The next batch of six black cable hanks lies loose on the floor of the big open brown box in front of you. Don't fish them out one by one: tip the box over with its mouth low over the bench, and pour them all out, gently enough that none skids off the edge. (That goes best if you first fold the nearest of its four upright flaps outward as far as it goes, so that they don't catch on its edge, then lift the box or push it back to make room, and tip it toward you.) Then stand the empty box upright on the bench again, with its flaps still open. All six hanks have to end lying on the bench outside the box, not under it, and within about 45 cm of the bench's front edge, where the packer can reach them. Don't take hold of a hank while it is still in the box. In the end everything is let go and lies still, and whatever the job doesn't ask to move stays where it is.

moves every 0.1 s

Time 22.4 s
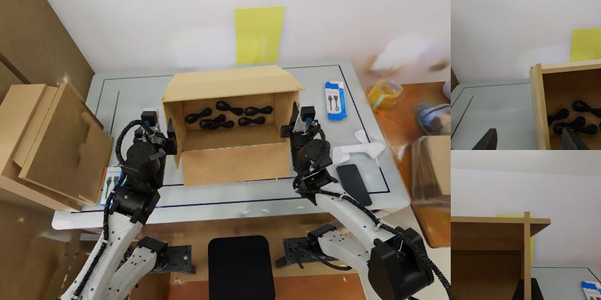C561 R551642368498481598600495501004 L453640352496510599600506504054

R499509502497499502496 L496537488458496491500
R499509502497499501496 L496540486457496491500
R499509502497500500496 L496539482457496491500
R499509501497500500496 L496534479457495491500
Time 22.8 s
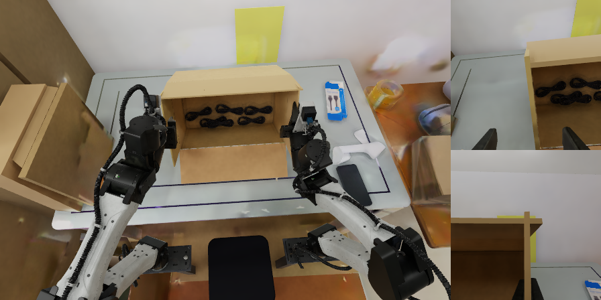C561 R551642368497481598600498502004 L453640354495541591600507502054

R500508501497500499496 L495528476459494490500
R500507501497501499496 L495527475459493490500
R500508501497501499496 L494529472458492491500
R500508501497501499496 L495528470457492492500
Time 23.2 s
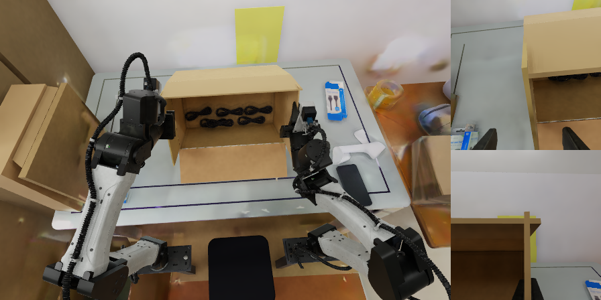C561 R551642368497481598600498502004 L454639354496563578600506500054

R500508501497500499496 L495526468457492492500
R500507501497500499496 L494527467464491492500
R500508501497500499496 L493528465472490493500
R500508501497501499496 L494527465478490493500
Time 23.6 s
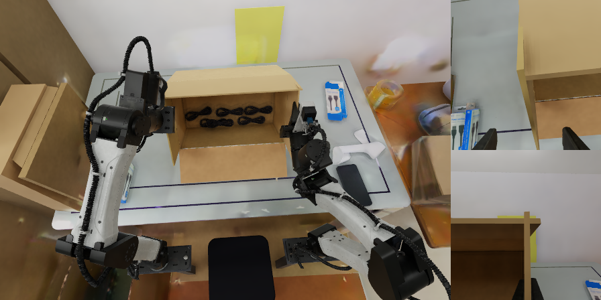C561 R551642368497481598600498502004 L454641353497578563600505497054

R500508501497501499496 L494521471483490494500
R500508501497501498496 L494517476486489493500
R500508501497500498496 L494515478487489494500
R499508501497500498496 L495513480489490494500
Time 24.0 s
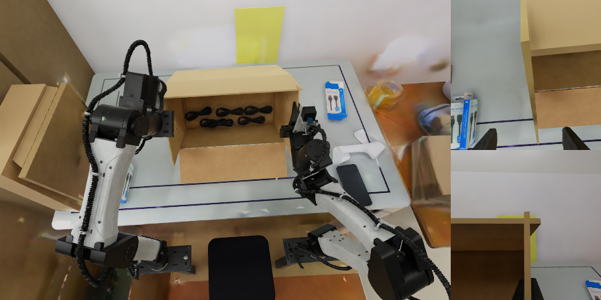C561 R551642368497481598600498502004 L453642350498581558600503499054

R500508501497500498496 L496511483490491495500
R500508501497501498496 L497511487492492497500
R500508501497501498496 L497508490494494498500
R500508501497501499496 L498506494496496499500
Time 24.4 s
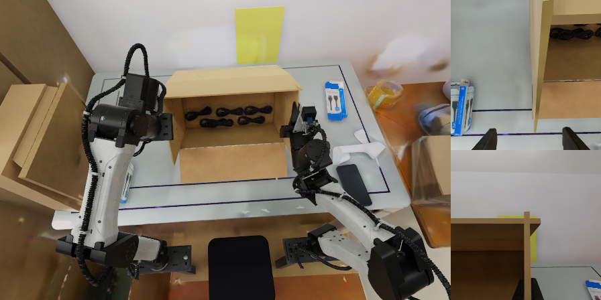C561 R551642368497481598600498502004 L452645346497585553600500505054

R500508501497500498496 L499504497498498500500
R500508501497500498496 L500502499
R500508501497500498496
R500508501497501498496
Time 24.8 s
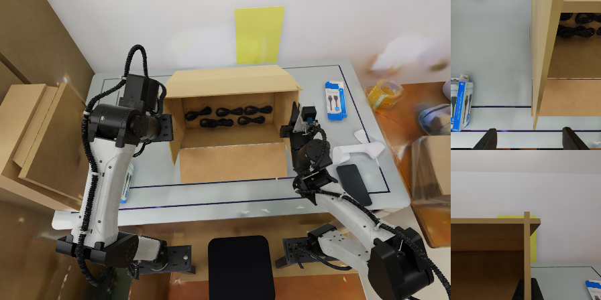C561 R551642368497481598600498502004 L452645346497586552600499507054

R500508501497501498496
R500508501497500498496 L503495512501501501500
R500508501497500498496 L505488523502500501500
R500508501497501498496 L504488535503500501500
R500508501497501498496 L502491538502499502500
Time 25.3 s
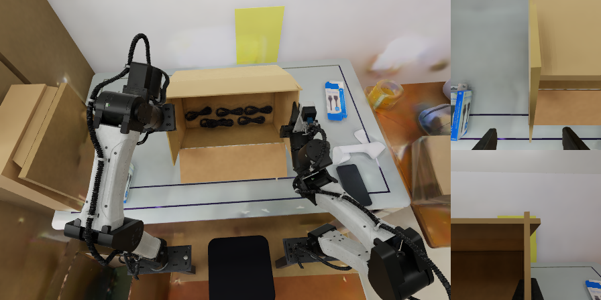C561 R551642368497481598600498502004 L454643354497585553600499507054

R500508501497501498496 L499498531501500502491
R500508501497500498496 L497501525500500502491
R500508501497500498496 L494501513500500502460
R500508501497501498496 L495497507501501502460
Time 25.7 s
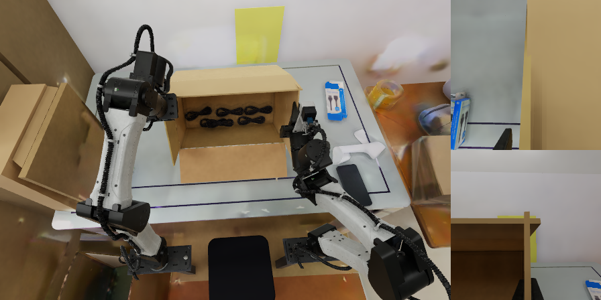C561 R551642368497481598600498502004 L454644361496586551600499509019

R500508501497501498496 L497495502502501502471
R500508501497501498496 L497495501502501501492
R500508501497500498496 L497496501
R500508501497500498496 L497496501
R500508501497501498496 L497496501
R500508501497501498516 L497496501
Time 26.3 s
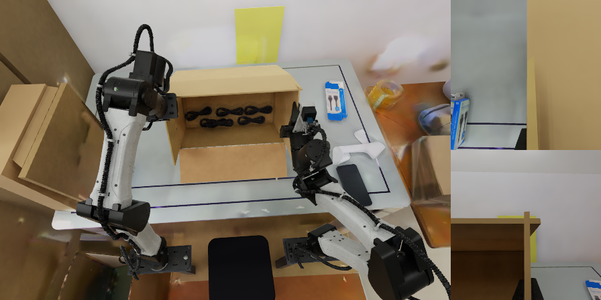C561 R550642368497481598600499503005 L454644361497586551600499508004

R500509500497501498516 L497496501
R501514488492500498540 L497496501
R505512476490500496536 L497496501502501502497
R507506465486499497523 L498496501502501503497
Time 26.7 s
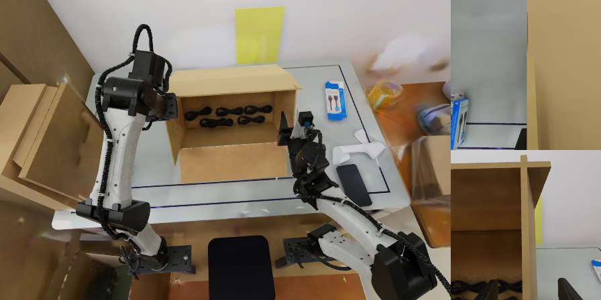C561 R549652365494495600600501506051 L454644361497586551600498508004

R510497463485500498505 L498496501502501503497
R509490473490501498500 L498496501502501502497
R508484483488501496500 L498496501502501502497
R507476488486502496500 L498496501
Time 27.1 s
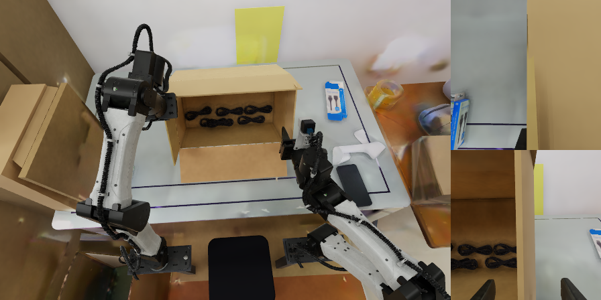C561 R550659357492514599600502508054 L454644362497586552600498508004

R506465488485501497500 L498497500
R505464488484501497500 L498497500
R505472489482500496500 L498497499
R505477489480499495500 L498498499
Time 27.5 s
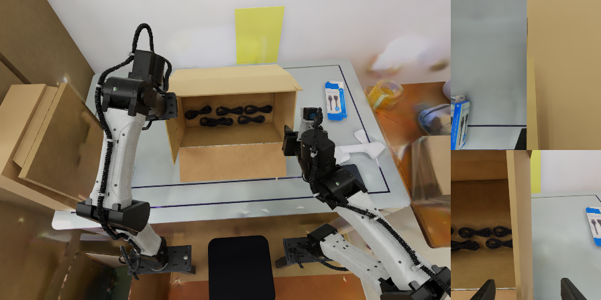C561 R551654355495539592600503504054 L454644362497585552600499507004

R504477489479498496500 L498498499
R503474489480497497500 L498498499
R505473490480497498500 L498498498
R505475489480497498500 L498498498
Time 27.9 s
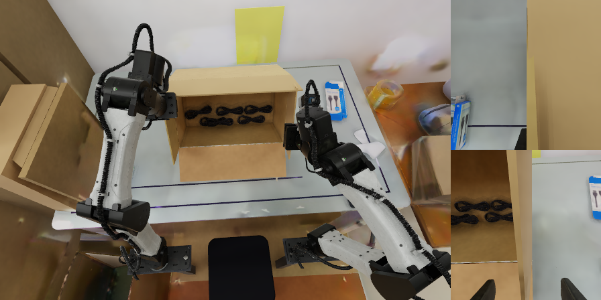C561 R551652353496563577600502503054 L454644362497585552600499507004

R504475489480496498500 L498498498
R503475488480495498500 L498498498
R503476488480495498500 L498498498
R504477488480495498500 L499498498
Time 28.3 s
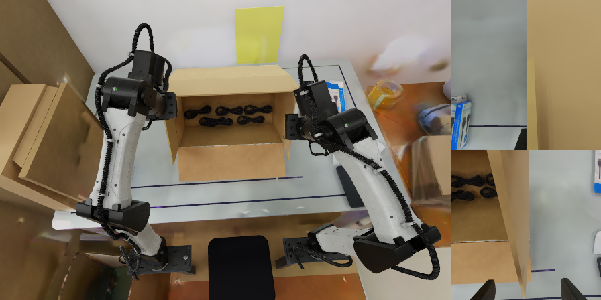C561 R551649353498582558600502501054 L454644362496585553600500507004

R504480488487494498500 L499499498
R504483489495494499500 L499499498
R504485490501494499500 L500499498
R503480496505494500500
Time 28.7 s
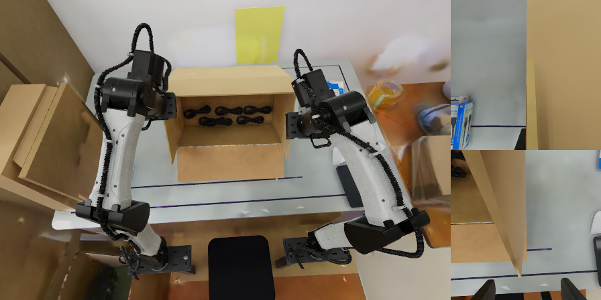C561 R551650349499590544600500501054 L453643362496585553600501507004

R502477501508494501500
R501476504509494501500
R501479504509495500500
R500485503507495499500
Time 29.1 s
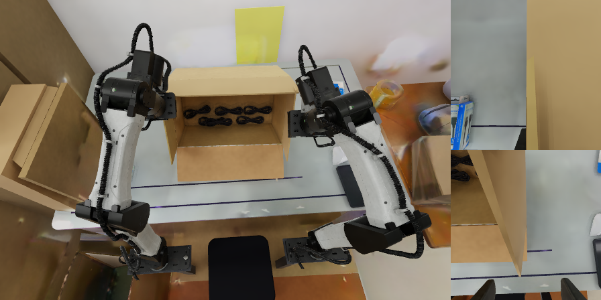C561 R552647349497588547600502503054 L453643362496585553600501507004

R500489502505496499500
R500491503505497499500
R500494503504498500500
R500497503
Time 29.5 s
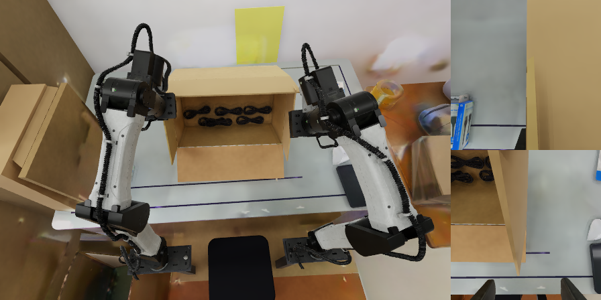C561 R552645349496587550600501506054 L453643361496585553600501507004

R499499504
R499501504
R499502503
R500503502
